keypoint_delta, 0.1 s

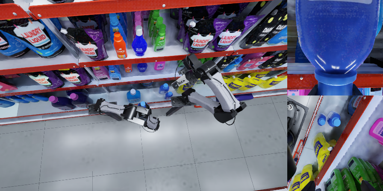R 254 767 344, -9 96 27, -55 -27 79, 65. L -7 1035 234, -18 42 89, -98 0 -20, 41. Camera 1288, 0 96 29, 100 0 0

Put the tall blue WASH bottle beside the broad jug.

R500500500498499504502501496 L536505507539496509459497493
